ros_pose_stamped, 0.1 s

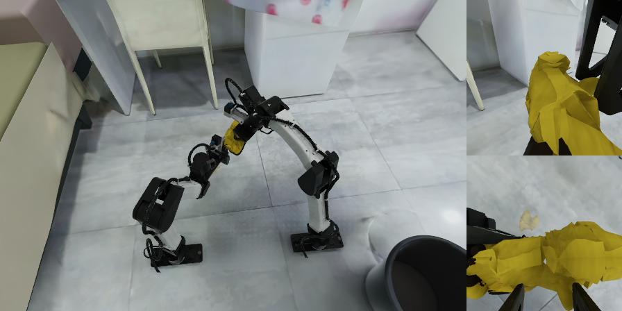R 384 -9 269, 29 40 -87, 76 -65 -4, 45. L 392 39 222, 80 -59 3, -59 -80 -2, 8. Camera -184 50 1003, 54 -3 -84, -9 -100 -2
right_pose: {position: {x: 0.3845, y: -0.0094, z: 0.2692}, orientation: {x: -0.880, y: -0.402, z: -0.221, w: 0.123}}
right_gripper: {position: 0.0446}
left_pose: {position: {x: 0.3923, y: 0.0391, z: 0.2225}, orientation: {x: 0.658, y: -0.222, z: 0.685, w: 0.220}}
left_gripper: {position: 0.0078}

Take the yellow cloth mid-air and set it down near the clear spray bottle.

right_pose: {position: {x: 0.3996, y: -0.0220, z: 0.2943}, orientation: {x: -0.886, y: -0.362, z: -0.276, w: 0.095}}
right_gripper: {position: 0.0458}
left_pose: {position: {x: 0.3902, y: 0.0420, z: 0.2054}, orientation: {x: 0.682, y: -0.223, z: 0.662, w: 0.219}}
left_gripper: {position: 0.0000}
